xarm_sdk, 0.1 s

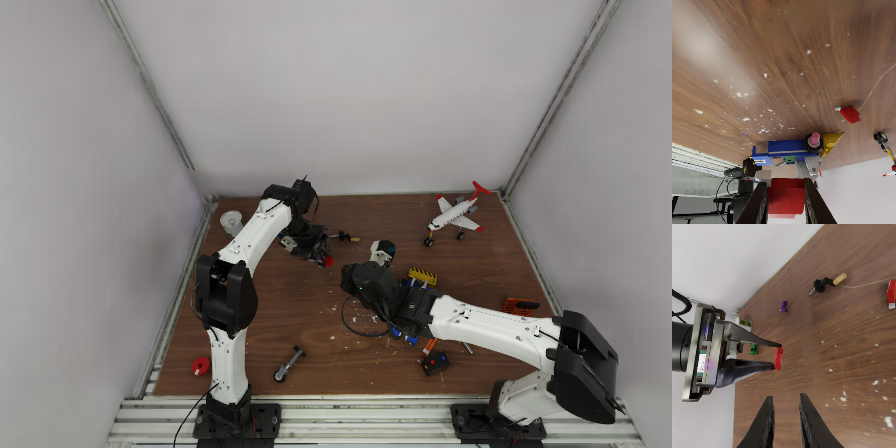R 294 34 202, 76 41 -50, -9 -70 -71, 22. L 360 101 156, -11 -43 -90, 90 -43 10, 26. Camera -110 37 879, 64 3 -77, 1 -100 -4
right.set_servo_cartesian([294.3, 33.7, 202.0, -125.4, -29.7, -42.3])
right.set_gripper_position(198)
left.set_servo_cartesian([360.1, 100.5, 155.9, 173.7, 25.4, 61.7])
left.set_gripper_position(239)

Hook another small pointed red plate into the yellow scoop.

right.set_servo_cartesian([304.4, 36.8, 218.9, -118.5, -28.5, -49.2])
right.set_gripper_position(185)
left.set_servo_cartesian([341.3, 75.6, 194.1, 174.8, 32.3, 74.5])
left.set_gripper_position(145)
